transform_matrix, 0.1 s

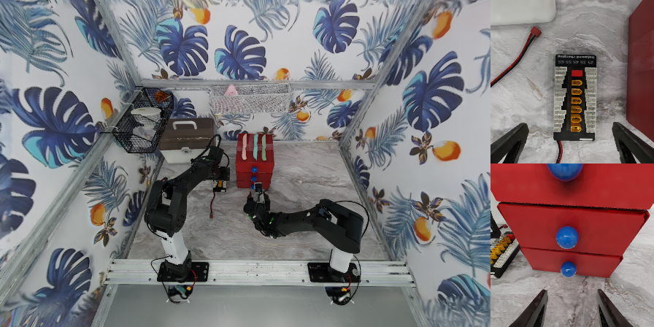R 314 2 95, 95 6 -31, 7 -100 2, 50. L 422 199 87, 45 -1 -89, -1 -100 1, 92. Camera -127 56 862, 63 0 -77, 0 -100 0
right matrix: 0.312 0.072 0.947 0.314 0.039 -0.997 0.063 0.002 0.949 0.017 -0.314 0.095; gripper: 0.050
left matrix: 0.891 -0.013 0.454 0.422 -0.008 -1.000 -0.014 0.199 0.454 0.009 -0.891 0.087; gripper: 0.092

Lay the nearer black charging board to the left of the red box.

right matrix: 0.313 0.072 0.947 0.314 0.040 -0.997 0.063 0.002 0.949 0.018 -0.315 0.095
left matrix: 0.916 -0.010 0.400 0.371 -0.012 -1.000 0.002 0.229 0.400 -0.007 -0.917 0.101; gripper: 0.093
